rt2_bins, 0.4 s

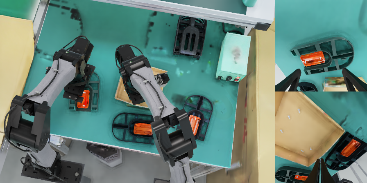R 300 -14 78, -5 -3 -100, -83 -55 5, 3. L 299 188 67, -2 0 -100, 99 -12 -2, 91. Camera -41 -86 1262, 29 6 -96, 19 -98 0

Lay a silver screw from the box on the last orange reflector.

0 90 102 125 128 129 151 255 129 128 141 128 127 128 0
